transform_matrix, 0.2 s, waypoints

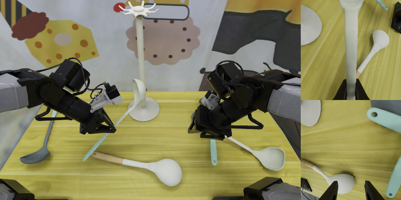R 197 -179 115, 12 36 -93, -19 -91 -37, 44. L 206 93 130, -4 -65 -76, -88 -33 33, 13. Camera -55 -26 552, 67 -1 -75, -1 -100 0
right matrix: 0.975 -0.189 0.116 0.197 -0.219 -0.909 0.356 -0.179 0.038 -0.372 -0.927 0.115; gripper: 0.044
left matrix: 0.469 -0.882 -0.035 0.206 -0.678 -0.334 -0.654 0.093 0.566 0.331 -0.755 0.130; gripper: 0.013

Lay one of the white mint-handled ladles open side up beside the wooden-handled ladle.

right matrix: 0.975 -0.219 0.032 0.184 -0.221 -0.972 0.083 -0.230 0.013 -0.088 -0.996 0.104
left matrix: 0.332 -0.939 -0.094 0.202 -0.841 -0.249 -0.480 0.098 0.427 0.238 -0.872 0.116; gripper: 0.000
